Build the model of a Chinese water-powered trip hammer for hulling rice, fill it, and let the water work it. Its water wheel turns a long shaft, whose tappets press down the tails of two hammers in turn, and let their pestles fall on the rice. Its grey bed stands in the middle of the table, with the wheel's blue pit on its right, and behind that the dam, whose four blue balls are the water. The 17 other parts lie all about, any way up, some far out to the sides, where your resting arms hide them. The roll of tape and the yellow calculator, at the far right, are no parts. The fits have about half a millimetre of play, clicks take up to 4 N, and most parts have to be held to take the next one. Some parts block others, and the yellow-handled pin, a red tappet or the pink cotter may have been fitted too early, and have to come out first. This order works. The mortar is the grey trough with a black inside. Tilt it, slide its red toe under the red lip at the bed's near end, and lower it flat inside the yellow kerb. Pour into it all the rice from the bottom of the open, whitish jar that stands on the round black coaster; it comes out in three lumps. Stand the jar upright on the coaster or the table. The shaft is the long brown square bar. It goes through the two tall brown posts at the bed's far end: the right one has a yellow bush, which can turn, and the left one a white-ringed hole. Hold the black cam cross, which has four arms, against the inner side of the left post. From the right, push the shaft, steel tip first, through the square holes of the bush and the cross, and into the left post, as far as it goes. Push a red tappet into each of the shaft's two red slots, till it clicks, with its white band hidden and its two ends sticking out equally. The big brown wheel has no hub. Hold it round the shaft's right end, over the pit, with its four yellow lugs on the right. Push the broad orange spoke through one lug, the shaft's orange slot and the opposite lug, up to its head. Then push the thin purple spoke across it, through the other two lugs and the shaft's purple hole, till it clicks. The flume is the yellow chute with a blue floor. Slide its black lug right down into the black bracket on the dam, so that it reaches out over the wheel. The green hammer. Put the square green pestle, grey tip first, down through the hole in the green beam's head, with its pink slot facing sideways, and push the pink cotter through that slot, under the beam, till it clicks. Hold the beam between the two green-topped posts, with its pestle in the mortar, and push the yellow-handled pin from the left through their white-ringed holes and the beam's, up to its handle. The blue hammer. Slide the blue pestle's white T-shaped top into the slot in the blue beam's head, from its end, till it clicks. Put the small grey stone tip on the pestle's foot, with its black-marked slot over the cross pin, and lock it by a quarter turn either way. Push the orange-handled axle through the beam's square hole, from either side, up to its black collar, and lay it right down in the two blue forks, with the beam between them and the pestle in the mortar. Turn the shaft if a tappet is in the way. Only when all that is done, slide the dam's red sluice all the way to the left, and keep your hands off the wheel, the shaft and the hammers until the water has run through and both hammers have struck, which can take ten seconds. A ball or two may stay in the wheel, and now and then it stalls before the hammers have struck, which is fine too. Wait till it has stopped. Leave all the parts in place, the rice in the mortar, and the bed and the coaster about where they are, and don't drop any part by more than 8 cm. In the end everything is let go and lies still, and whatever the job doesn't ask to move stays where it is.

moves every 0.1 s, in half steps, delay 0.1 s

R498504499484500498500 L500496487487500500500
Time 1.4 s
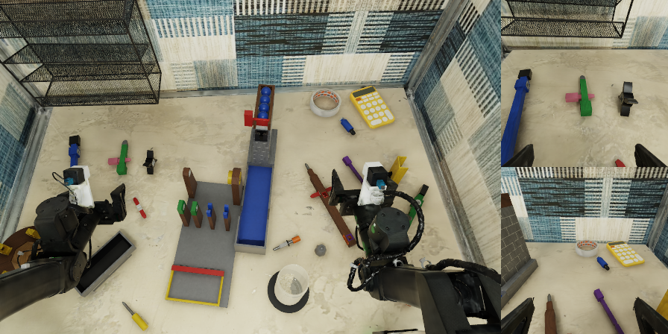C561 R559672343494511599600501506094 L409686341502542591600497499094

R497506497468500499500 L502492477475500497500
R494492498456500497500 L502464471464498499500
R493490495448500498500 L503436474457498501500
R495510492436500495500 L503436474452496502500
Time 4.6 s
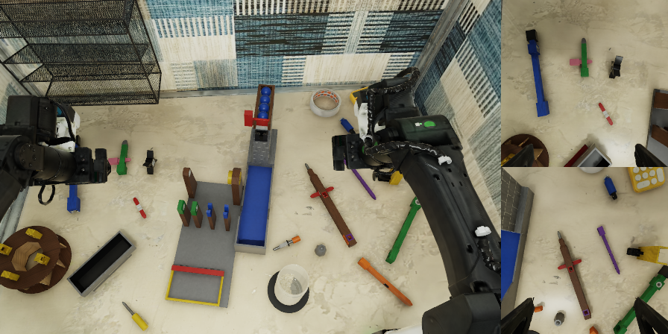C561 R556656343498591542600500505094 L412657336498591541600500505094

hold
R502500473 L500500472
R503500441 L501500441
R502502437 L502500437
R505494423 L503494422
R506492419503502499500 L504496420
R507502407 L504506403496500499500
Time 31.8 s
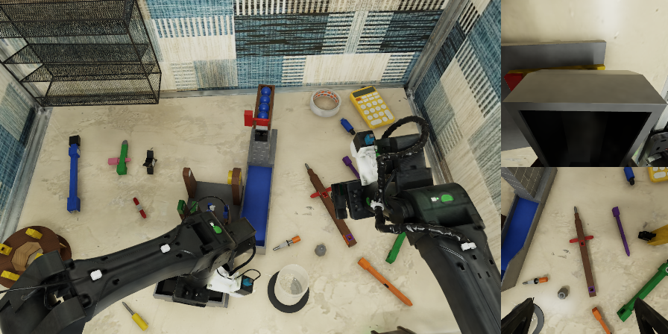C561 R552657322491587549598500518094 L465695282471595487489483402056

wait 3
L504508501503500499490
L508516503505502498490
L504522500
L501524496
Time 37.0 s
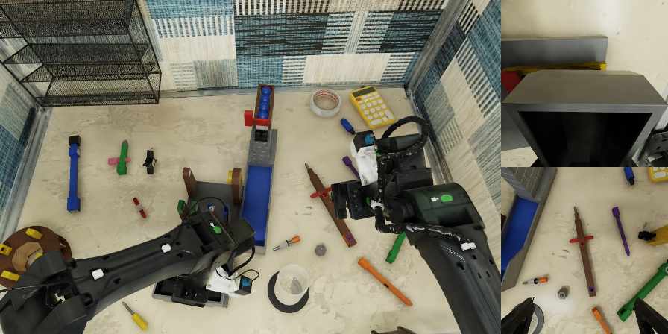C561 R552657322491587549598500518094 L464695282470595487489483402056

L504502501
L504502501
L503502503
hold
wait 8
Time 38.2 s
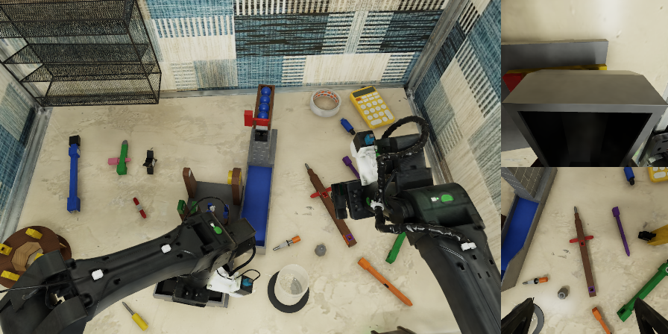C561 R552657322491587549598500518094 L465695282471595488489484402056

hold
L502506501502500501490
L504512501503500499490
L504514501504502500490
L499518497
L492522493
L488520491
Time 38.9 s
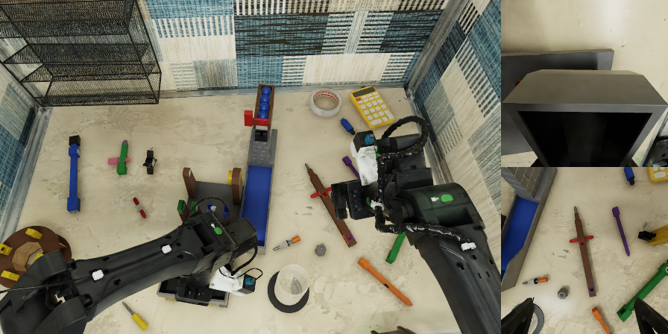C561 R552657322491587549598500518094 L466696283473596490488486402056

L488514491
L489510494
L489510494
L488508493
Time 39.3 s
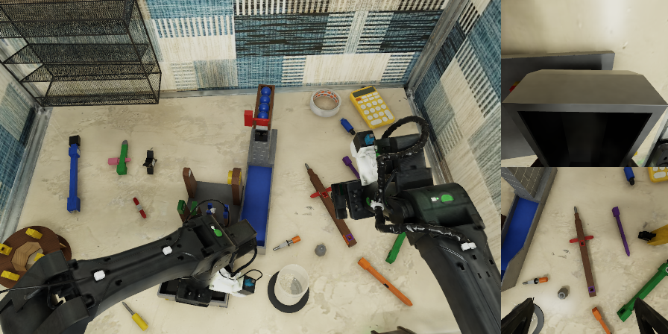C561 R552657322491587549598500518094 L466697283474596490488486402056

L488508493
L489506494
L493504495
L493504495
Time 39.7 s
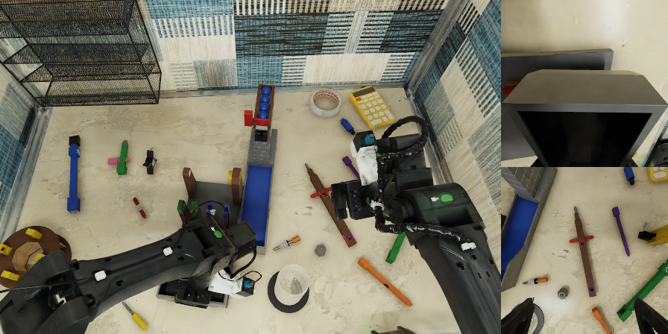C561 R552657322491587549598500518094 L466698282473596490488486402056

L495504496
L495504496
L495504496
L495504496
L493500502
L493496506499498504490
L493496506
L494496504
L494500504
L494502504
L494502504
L494502504
L494502504
L494502504
L497502503
L497502503
L497502503
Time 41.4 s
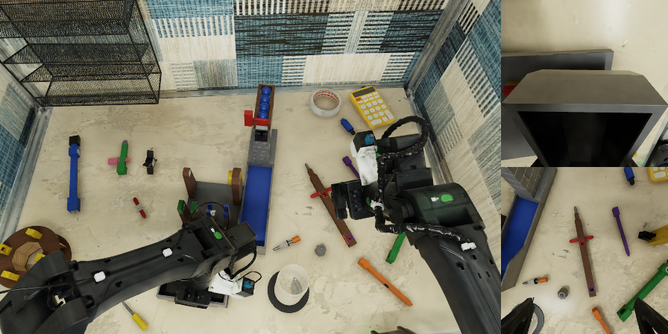C561 R552657322491587549598500518094 L466698282473596490488486402056

L497502503
L497502503
L497502503
L497496501
L501490498
L498494499
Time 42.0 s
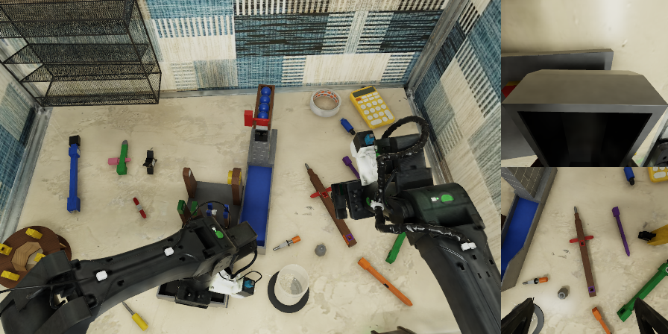C561 R552657322491587549598500518094 L466698282472595490488486402056

L495496502
L496496500
L497496501
L497496501
L497496501
L497496501
L497496501
L497496501
L497498501
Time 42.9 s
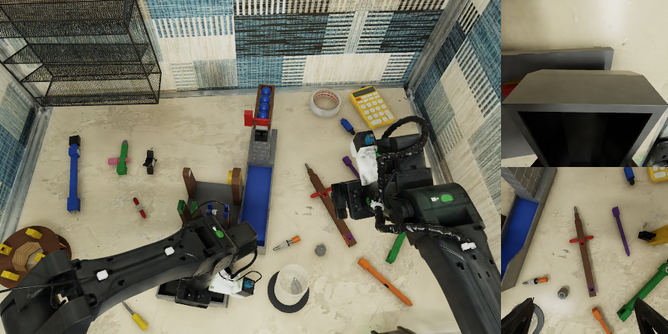C561 R552657322491587549598500518094 L465697283471595489488485402056

hold
L507500498
L509500499
L509500499
L509500499
L508498501
L506500500
L506500500
L506498500
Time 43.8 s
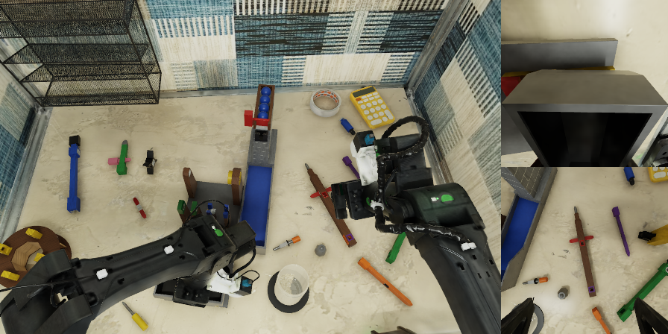C561 R552657322491587549598500518094 L464697283470595490489486402056

L504498501
L502498501
hold
hold
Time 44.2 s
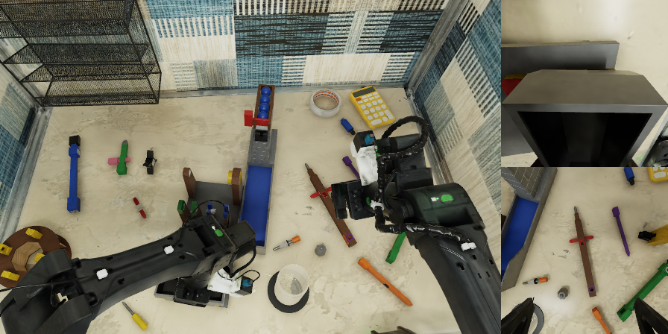C561 R552657322491587549598500518094 L465698283470595490489486402056

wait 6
L502498501
L503502503
L502502507
L503502510
L504502512
L505502515
L506502517
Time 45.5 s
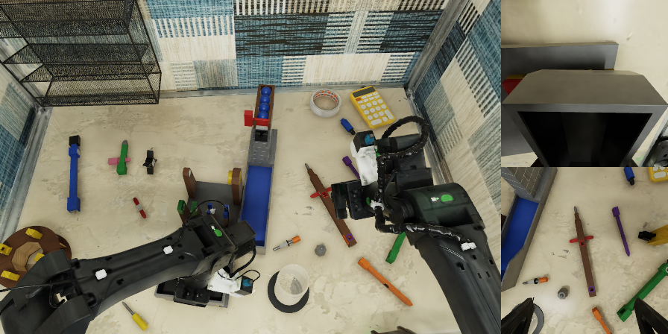C561 R552657322491587549598500518094 L465697283471595490489486402056

L508502520
L506502517
L505504515
L505506515
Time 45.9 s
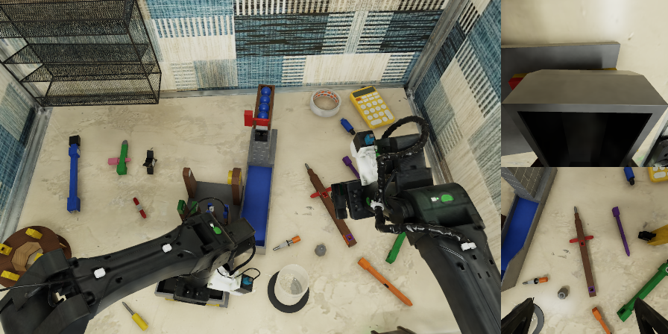C561 R552657322491587549598500518094 L465697284472595490488486402056

L505506515
L505506515
L505506515
L504506512
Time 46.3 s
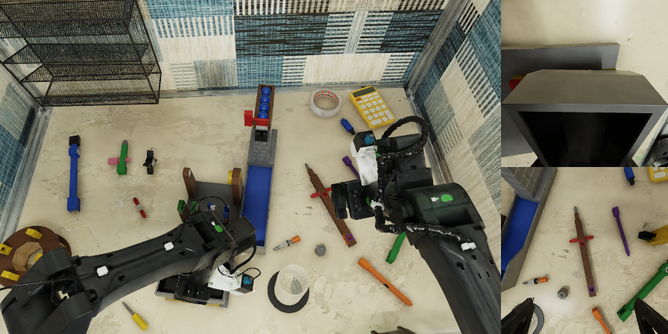C561 R552657322491587549598500518094 L465697284471595488488484402056

L504504512
L504502512
L502500507
hold
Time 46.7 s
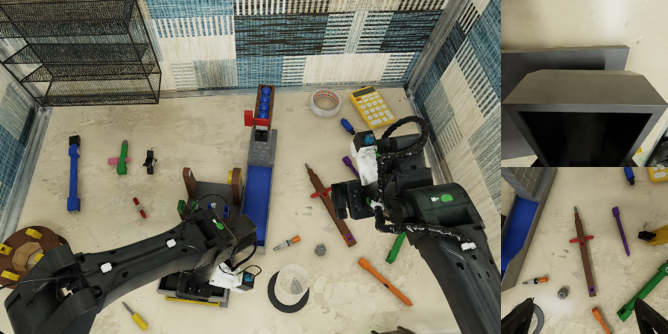C561 R552657322491587549598500518094 L466698285471595488489485402056

hold
L503500503506500500490
L505502504511500500490
L503502503513500499490
L502504507516500497490
L500504506518498498490
L502504507520498497490
L502502505520498497490
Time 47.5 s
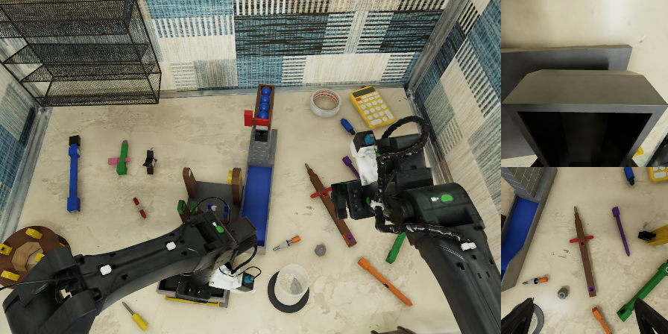C561 R552657322491587549598500518094 L465698285471595491488487402056

L502502505521498495490
L502502505519498494490
L502502505519498494490
L500502504517498495490
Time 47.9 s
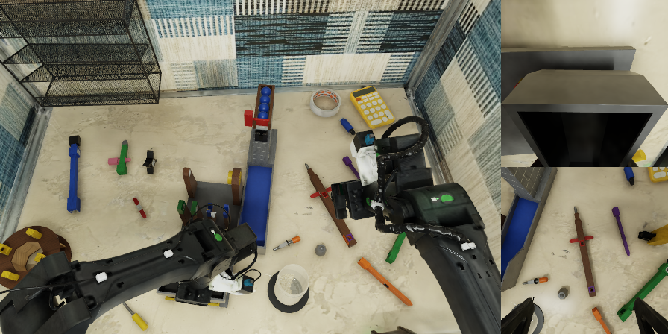C561 R552657322491587549598500518094 L465699285471596497488493401056

L499502502516500497490
L499502502514500497490
L499500502511500498490
L501500503510500497490
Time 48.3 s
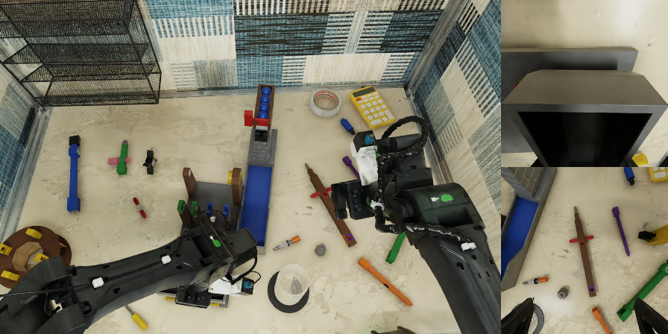C561 R552657322491587549598500518094 L465699285472596500488497401056

L501500503508500496490
L499500502508500496490
L501500503508500496490
L501500503507500498490
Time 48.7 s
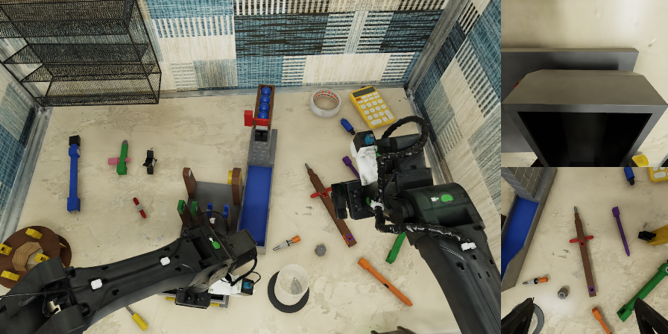C561 R552657322491587549598500518094 L465699285472596502488498401056

hold
hold
L500498504
L500498504
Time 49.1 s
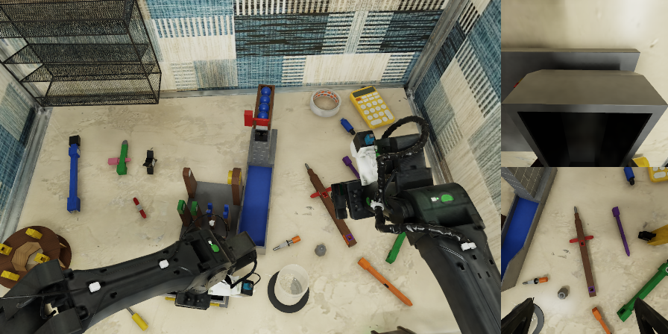C561 R552657322491587549598500518094 L465700284472596503488500401056

L501498503
R484494479512508502500 L501498503500500500523
R467488456526516505500 L499498502500500500523
R453484436536516507495 L496486499499500502521
R456474435540520508495 L491474479490498505500
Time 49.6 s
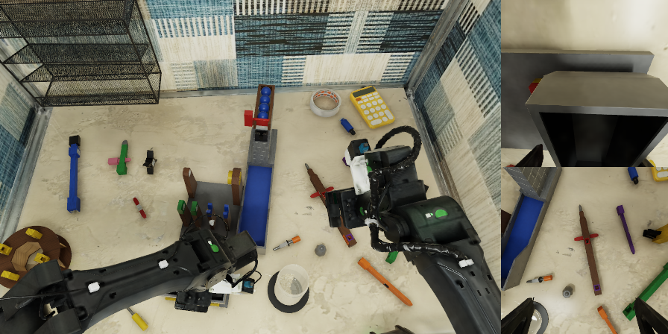C561 R547657317491584553598500518093 L466699287473596508488505401078

R464474448540522508500 L488466470484496509500
R466480453537526509500 L494448466485494507500
R471484453539530510500 L499434461484490503500
R476482455538532512500 L503426458485488501500
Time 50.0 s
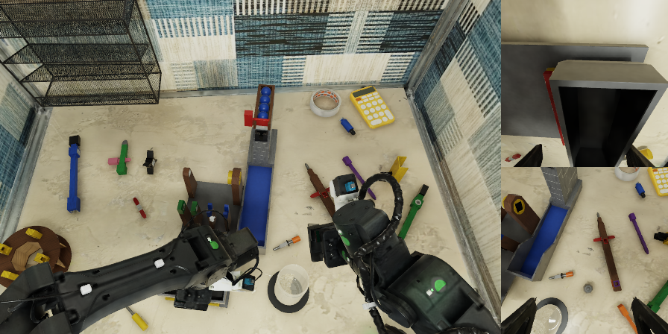C561 R536654304487573567598500519090 L466694287473596509488506401078

R482478457540536513500 L491428460486482493500
R486480457540538513500 L479436460486476491500
R489482455543536512500 L470442459488472487500
R488492457543534512500 L466458470488468487500
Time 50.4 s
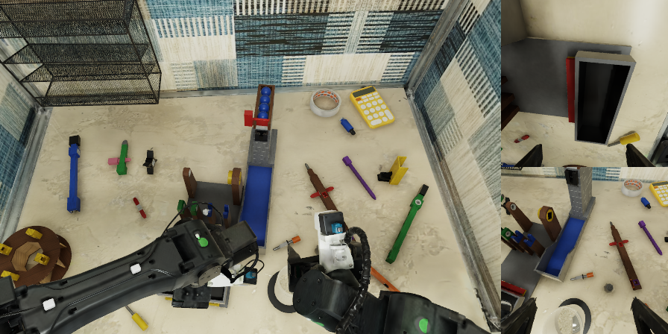C561 R526652293484560578598505517090 L468682286479597511495510401078

R487494459546530515500 L461472485490464488500
R484490462548526520500 L456486492489464490500
R493508474545518523500 L457496490491466490500
R499526487540510525500 L459500491491468490500
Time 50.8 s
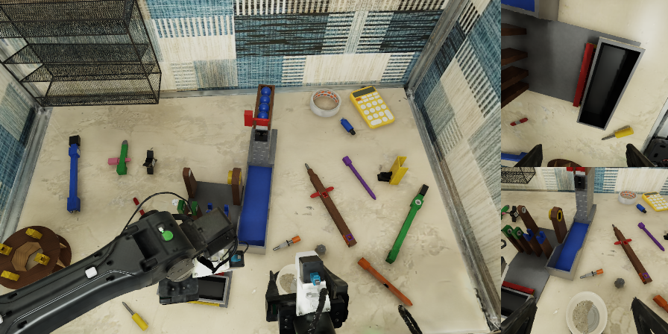C561 R518657283489547588599503511090 L462675288486598513512515402078

R505542493535502526500 L463500495492468486500
R503534497527498519500 L477502494492476488500
R498540495524494515500 L479502492492476488500
R497548497522492510500 L479504494492476488500
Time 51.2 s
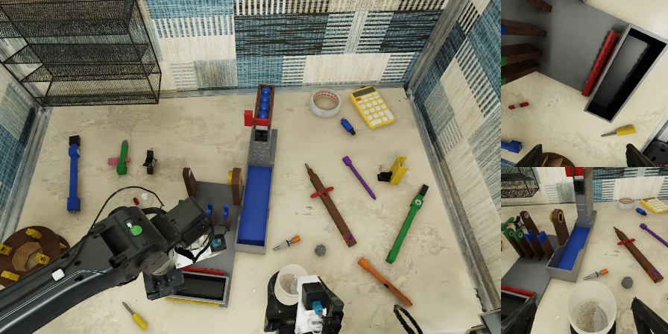C561 R519665280487535593599510510090 L456673291490598516527518405078

R500566494524488505500 L471502498492470486500
R500552496520490503500 L477504494492476488500
R504550495521488495500 L473500498494472483500
R510552497523486485500 L466498505497466480500
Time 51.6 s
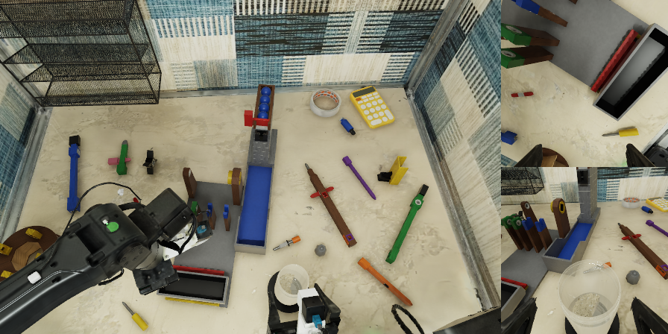C561 R519677279483529594598508515090 L452671294493598518540520410078

R513540500521488482500 L474500501495472483500
R509516503516492491500 L475498505497470480500
R499492502510494502500 L473498509498466478500
R501486503511494500500 L460496517501458475500
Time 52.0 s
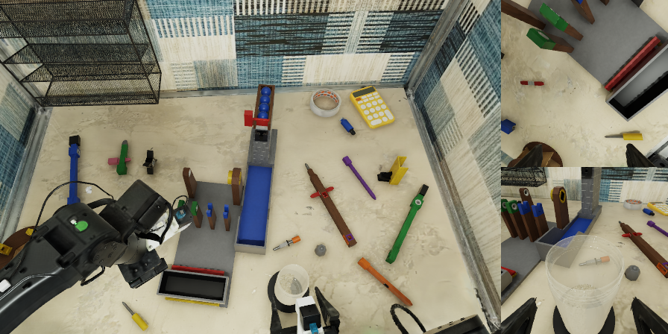C561 R520684278482525595598501519090 L445668297497597524555521420078

R503486503510494497500 L459490519503456474500
R505486504510496495500 L463490520504456472500
R505488504510496495500 L464492523505458470500
R505490504508498495500 L465494525505458468500
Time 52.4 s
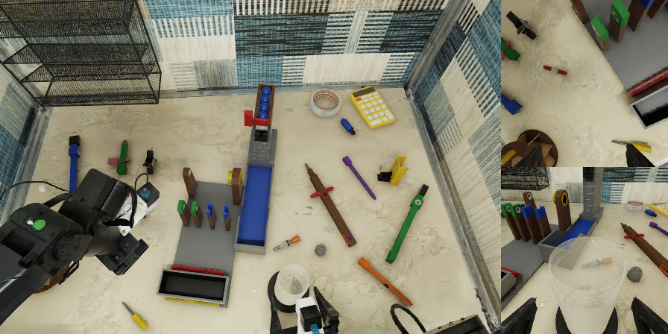C561 R520684278480523595598503520090 L435664303499595532576522438078

R506494502505498493500 L467494526505458468500
R506498502502500494500 L470492529508458467500
R504500501 L474492531508460467500
L490498522504474472500
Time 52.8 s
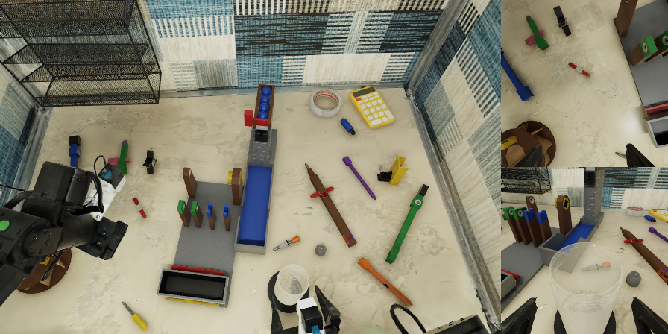C561 R520682278479521596598501521090 L425661308500592540591517461078

L495498519503478474500
L498500518503482475500
L493498519503480475500
L496498516502484477500
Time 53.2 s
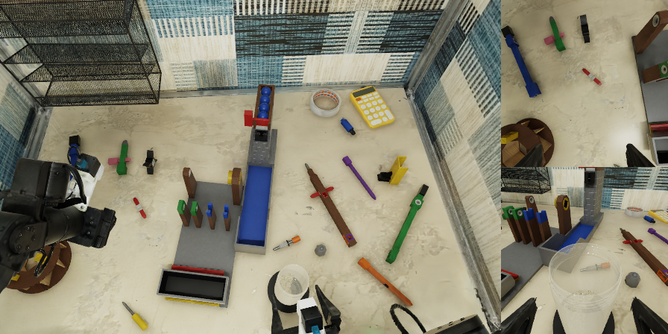C561 R521682278479521596598500521090 L420659312500589545596512476078

L501498513501488479500
L506498513501490479500
L506498513502492482500
L505496515502492482500
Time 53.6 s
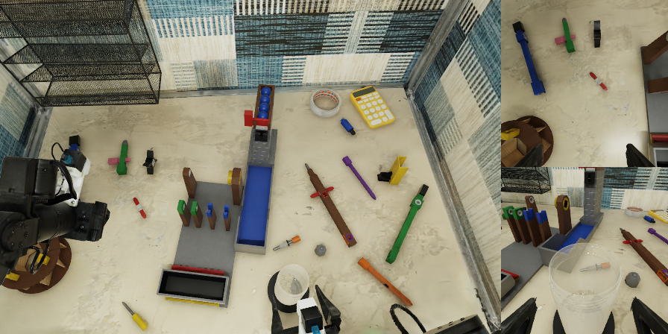C561 R521682278479521596598500521090 L417658313499588547599508486078

L505496515502492482500
L508498514502494484500
L513498511502498484500
L516500508501502485500
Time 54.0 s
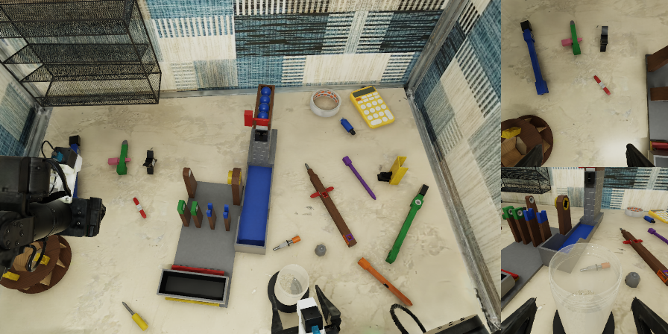C561 R521682278479521596598500521090 L415657315499587549599506492078

L517500506499504487500
L517502506499504487500
L518502504499504487500
L515502506500504489500
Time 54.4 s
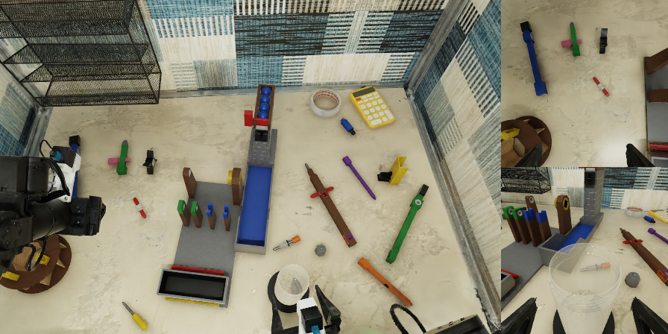C561 R521682278479521596598500521090 L416657315500587549600504492078

L513502505498504493500
L507502505
L503502503
hold
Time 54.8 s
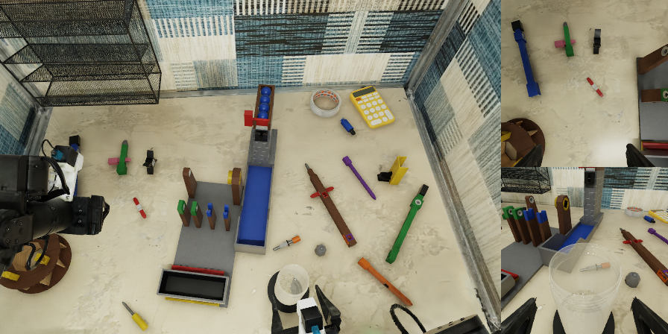C561 R521682278479521596598500521090 L417658315505587549600500491078

hold
hold
hold
hold
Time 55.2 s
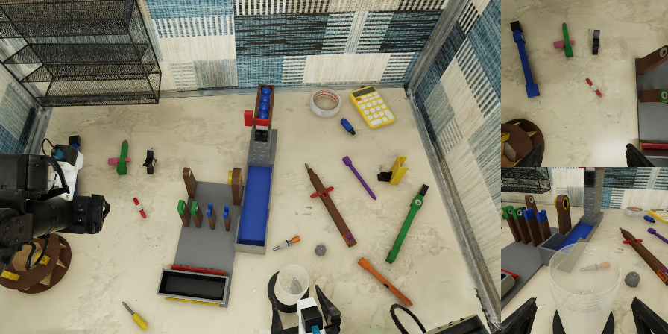C561 R521682278480521596598500521090 L418657316505587549600500491078

hold
R479508511500496504500
R460512521502494507500
R449512528502492511500
R445500516507490511500
R460496511508492507500
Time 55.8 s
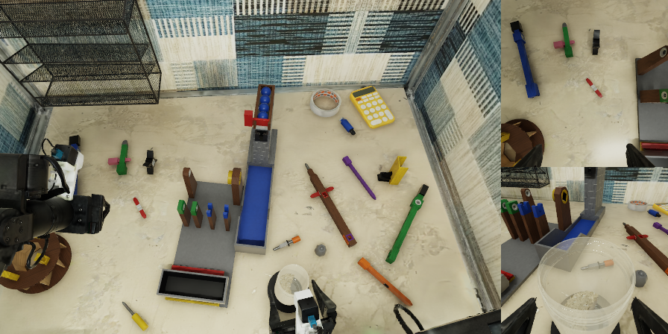C561 R519686282478524595598501522090 L418657316505587549600500491078

R479494511507498505500
R497496514506502507500
R503496514504504506500
R508500514504504506500
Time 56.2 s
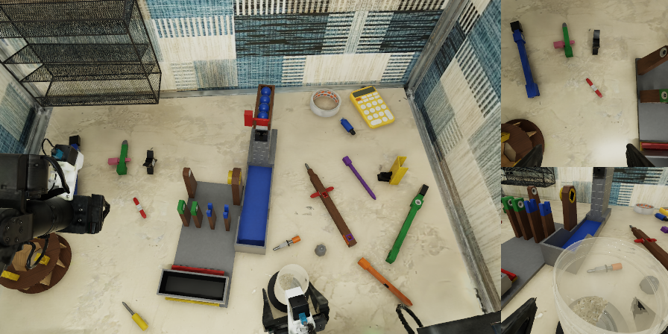C561 R517688284477522595597498524090 L418657316505587549600500491078

R507500511502504507500
R508502512502504507500
R508502512500504506500
R507502509500502506500
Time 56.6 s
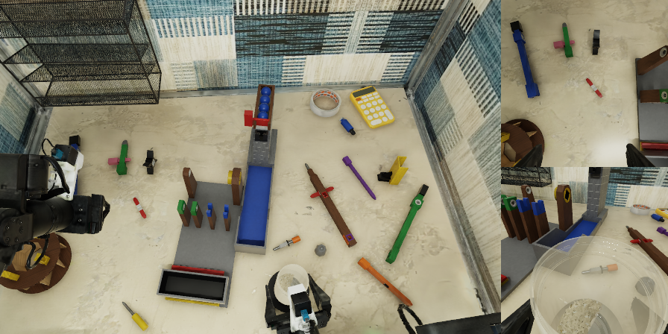C561 R518689285479521595597497523090 L418657316505587549600500491078

R502500505500502506500
R497498501499500508500
R497496501499500508500
R497498501499500508500
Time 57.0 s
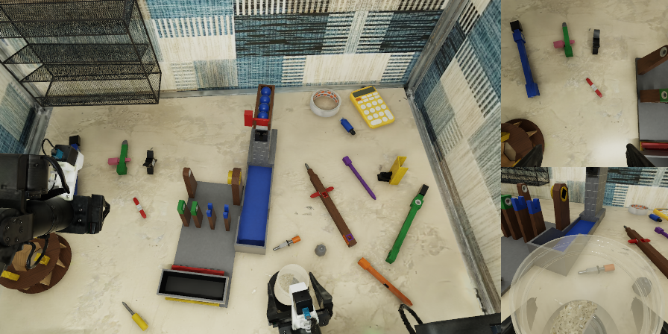C561 R519689286479521595597496522090 L418657316505587549600500491078

R499498502499502508500
R499498502500502506460
R500498500500502506460
R500498500500500504460
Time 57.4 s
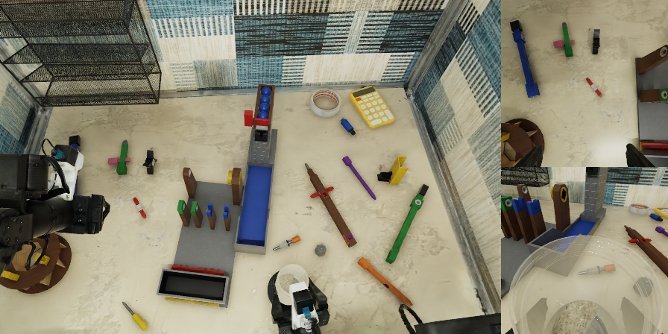C561 R519689286479521595598498522066 L418657316505587549600500491078

R500498500500500504460
R500498500501500503460
R500498500501500503460
hold
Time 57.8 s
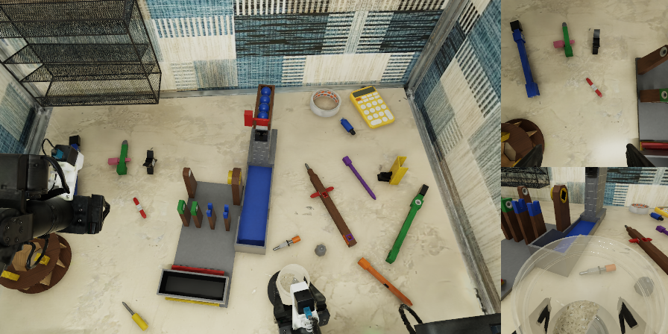C561 R519689286479521595598499522063 L418657316505587549600500491078

hold
hold
hold
R500468500501500496490
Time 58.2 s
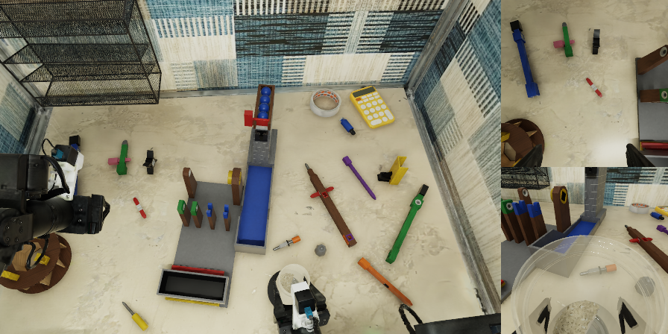C561 R519689286478521595598501522063 L418657316505587549600500491078

R500438500500500494490
R482428502501488481490
R468438505500478466490
R465474508503470446490
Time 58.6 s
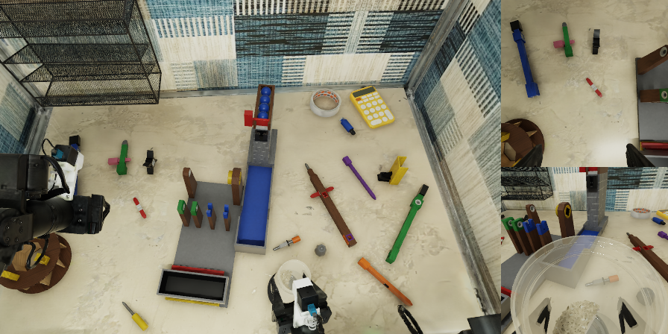C561 R517680286476520595597504524063 L418657316505587549600500491078

R454492509503466441490
R442498506501462445490
R438496505499460451490
R434492505500460455490
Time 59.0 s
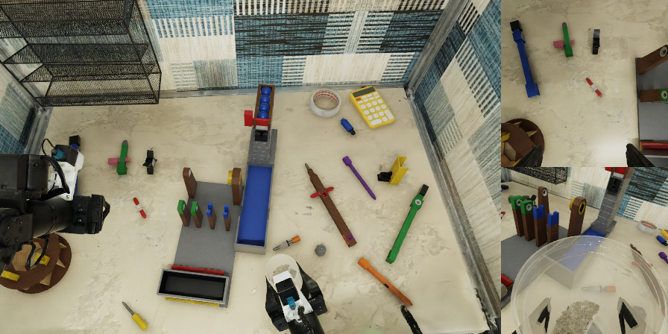C561 R514679289471527592591477536063 L418657316505587549600500491078

R428484503498458459490
R427482503499458461490
R428484503499458461490
R431488502498458459490
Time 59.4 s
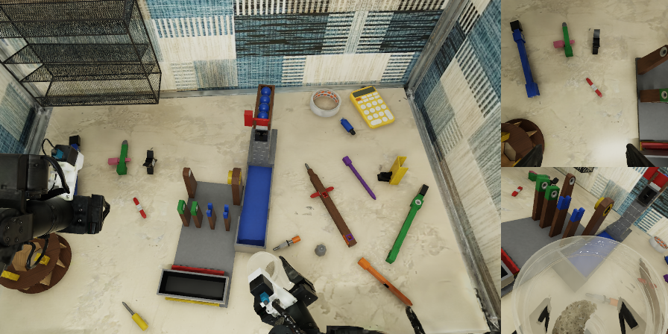C561 R507679290464536586576459550063 L418657316505587549600500491078

R435490504498458459490
R435490504498460459490
R439494503499460457490
R444496503500462455490
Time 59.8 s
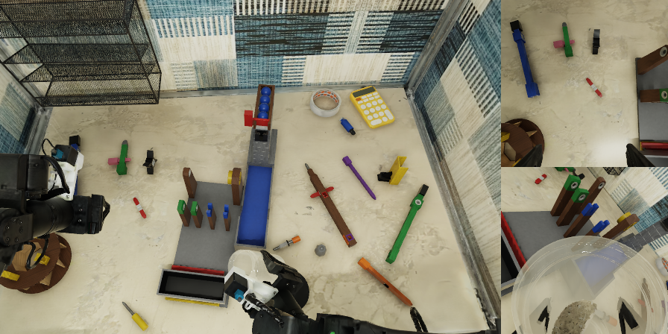C561 R499679292459545579557445561063 L418657316505587549600500491078

R450498503500466453490
R461502501504472450490
R470506500506478449490
R487510500511486447490
